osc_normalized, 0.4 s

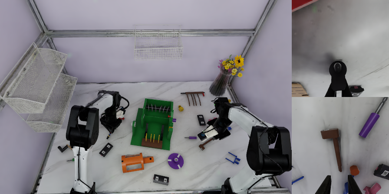R 286 -306 61, 0 5 -100, 92 40 2, 25. L 350 239 24, -21 9 -97, -52 -85 4, 9. Camera -116 60 878, 64 -2 -77, -2 -100 0

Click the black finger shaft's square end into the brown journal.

[-0.013, 0.001, -0.049, -0.010, 0.020, -0.022, 0.47, 0.000, 0.000, 0.000, 0.000, 0.000, 0.000, 1.00]
